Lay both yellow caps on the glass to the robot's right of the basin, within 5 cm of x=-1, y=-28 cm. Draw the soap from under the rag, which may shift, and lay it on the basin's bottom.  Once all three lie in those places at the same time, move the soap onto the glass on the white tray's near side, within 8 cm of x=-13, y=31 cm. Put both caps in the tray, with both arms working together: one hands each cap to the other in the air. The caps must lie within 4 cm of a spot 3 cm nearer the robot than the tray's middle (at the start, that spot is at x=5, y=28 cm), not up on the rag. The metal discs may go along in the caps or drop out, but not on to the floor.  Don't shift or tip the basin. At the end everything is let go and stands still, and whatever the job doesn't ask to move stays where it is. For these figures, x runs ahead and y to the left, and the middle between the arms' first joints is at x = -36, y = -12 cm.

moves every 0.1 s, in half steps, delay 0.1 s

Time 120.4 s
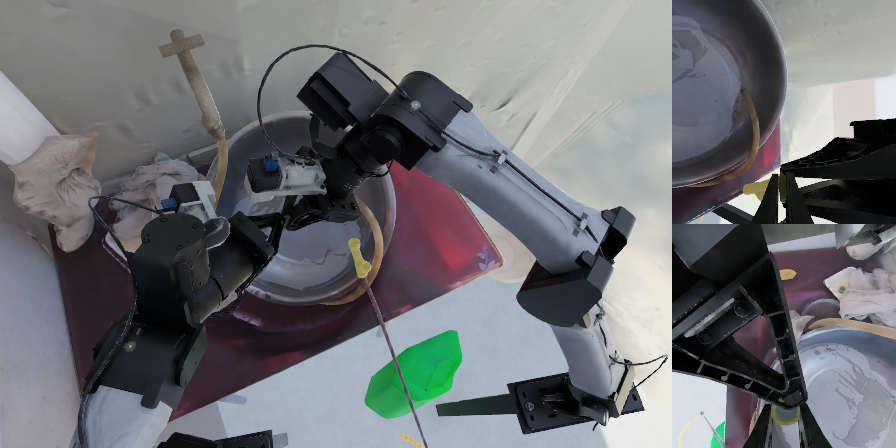C565 R480630308436572475466502594020 L476630311547544577548414520007

R500500500502500501511
R503500499500500500505
R505500498 L495500502
R503498497 L492500503498494499500
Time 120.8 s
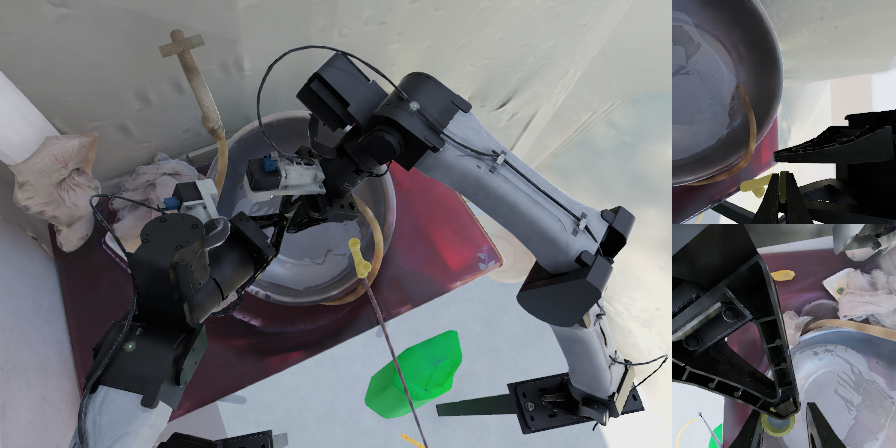C565 R479630308435572475466502594031 L477629311549542576547414518007

L492500503498494499500
R512494503 L485496500498494499500
R519490505 L480492496
R541476516 L459480490498494499500
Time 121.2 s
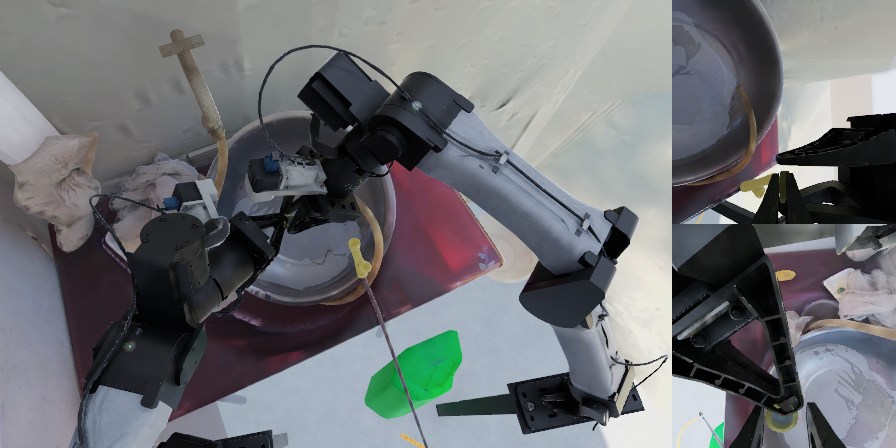C565 R480630307436572475466502594031 L476630311548543576547414519007

R558464521 L443466482500494500500
R567452537 L428470476499484497500
R566440541507500509500 L420482473497476497500
R540450529509498510500 L411514474489458496500
